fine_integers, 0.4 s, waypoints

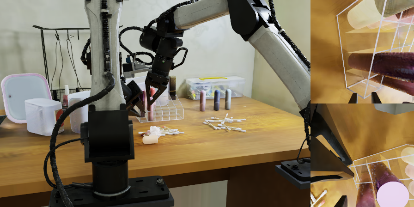R 416 69 72, 8 30 -95, 97 -26 0, 40. L 398 106 38, 41 -61 -68, -7 -76 64, 15. Camera -484 261 292, 94 -22 -25, -22 -97 0
41619,6926,7202,-23230,-17870,-3712,3980,39774,10650,3766,23793,1032,5368,1524

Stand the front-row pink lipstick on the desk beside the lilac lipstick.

41624,6919,7200,-23235,-17872,-3713,3164,39774,10658,3766,23794,1029,5366,1370
